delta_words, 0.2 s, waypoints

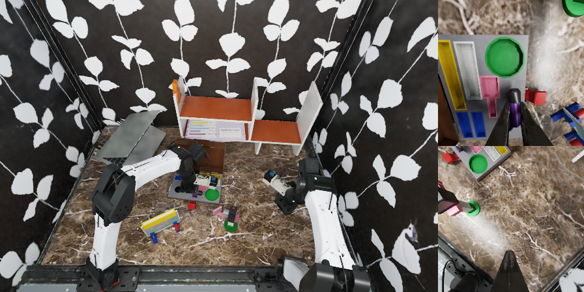R 221 730 356, -29 91 29, 71 0 70, 0. L -88 829 449, 19 98 -5, -12 -2 -99, 17. Camera 882, 1 76 65, 100 -2 0

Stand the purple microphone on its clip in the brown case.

R away 1 tipaway 0 L right 1 down 3 tipaway 0 close 8
